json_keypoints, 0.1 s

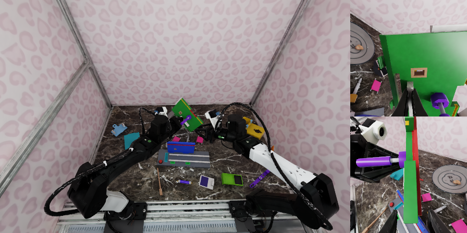R 311 -64 257, 49 80 -33, 76 -58 -29, 38. L 359 28 276, 76 -60 -26, -10 -50 86, 8. Camera -140 64 874, 66 -1 -75, -2 -100 0
{"right": {"points": [251.9, -160.2, 296.3, 289.1, -46.7, 265.0, 333.2, -80.8, 248.1]}, "left": {"points": [268.0, 99.2, 306.4, 358.0, 20.9, 287.5, 360.7, 34.7, 263.7]}}

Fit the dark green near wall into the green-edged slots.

{"right": {"points": [255.6, -153.0, 297.7, 295.8, -39.9, 269.1, 339.3, -74.1, 253.0]}, "left": {"points": [268.0, 99.0, 304.8, 358.3, 22.8, 281.7, 360.2, 32.9, 264.5]}}
